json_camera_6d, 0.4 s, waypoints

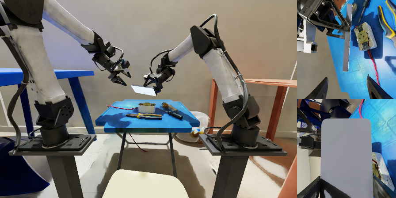R -6 -59 643, -76 63 -14, 31 55 78, 78. L -126 -112 619, 67 56 49, -33 81 -48, 60. Camera 247, 0 -97 -26
{"right": {"position": [-0.006, -0.059, 0.643], "rotation": [-0.569, -0.550, 0.611, 0.306, 0.548, 0.779], "gripper": 0.078}, "left": {"position": [-0.126, -0.112, 0.619], "rotation": [0.667, -0.159, -0.728, -0.333, 0.810, -0.482], "gripper": 0.060}}

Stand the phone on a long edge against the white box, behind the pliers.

{"right": {"position": [-0.007, -0.057, 0.644], "rotation": [-0.572, -0.543, 0.615, 0.306, 0.554, 0.774], "gripper": 0.067}, "left": {"position": [-0.118, -0.107, 0.613], "rotation": [0.616, -0.145, -0.774, -0.369, 0.815, -0.446], "gripper": 0.060}}
